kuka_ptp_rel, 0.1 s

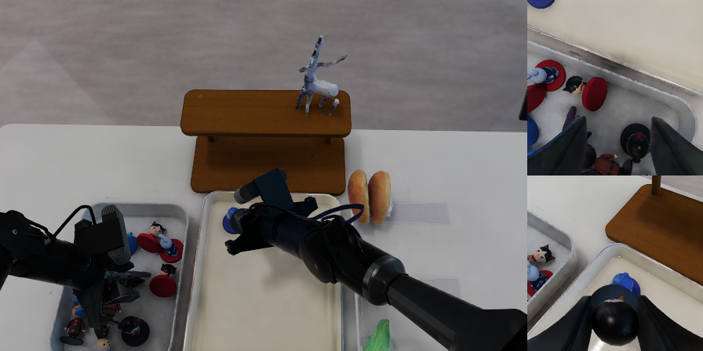R joints 43 111 -76 7 11 3, 385 62 127, 53 54 -65, 60 -78 -16, 28. L joints 5 79 -53 -29 64 86, 260 232 150, 15 -42 -89, -93 -36 2, 41. Camera 5 -12 866, 52 7 -85, 6 -100 -4

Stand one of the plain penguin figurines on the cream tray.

R: PTP_REL {A1 -0.64, A2 2.35, A3 -4.92, A4 -0.93, A5 5.75, A6 -1.18}
R: GRIP(0.0)
L: PTP_REL {A1 0.50, A2 -0.14, A3 0.69, A4 1.70, A5 -0.13, A6 3.35}
L: GRIP(41.0)
